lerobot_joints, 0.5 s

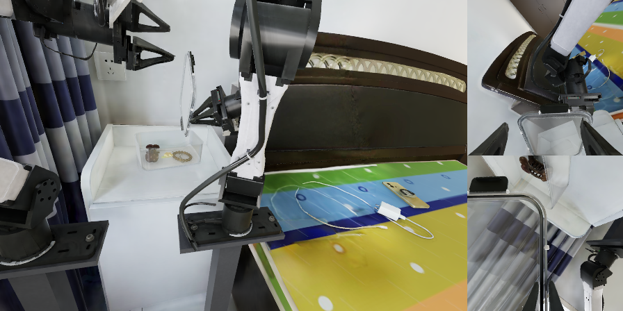R joints -25 73 49 -78 -62 36, 206 -109 268, 28 84 -46, -81 -4 -58, 8. L joints -19 48 48 -11 63 51, 179 -37 433, 15 -99 -9, -76 -6 -64, 73. Camera -320 -37 440, 84 -30 -45, -27 -95 14
{"right_j1.pos": -24.6, "right_j2.pos": 72.8, "right_j3.pos": 48.9, "right_j4.pos": -78.2, "right_j5.pos": -61.9, "right_j6.pos": 36.3, "right_grip.pos": 9, "left_j1.pos": -18.7, "left_j2.pos": 48.4, "left_j3.pos": 47.5, "left_j4.pos": -11.0, "left_j5.pos": 62.8, "left_j6.pos": 50.6, "left_grip.pos": 80}

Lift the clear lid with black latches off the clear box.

{"right_j1.pos": -25.1, "right_j2.pos": 72.7, "right_j3.pos": 49.4, "right_j4.pos": -79.0, "right_j5.pos": -63.4, "right_j6.pos": 34.6, "right_grip.pos": 0, "left_j1.pos": -19.3, "left_j2.pos": 49.0, "left_j3.pos": 45.7, "left_j4.pos": -11.7, "left_j5.pos": 63.2, "left_j6.pos": 50.7, "left_grip.pos": 80}
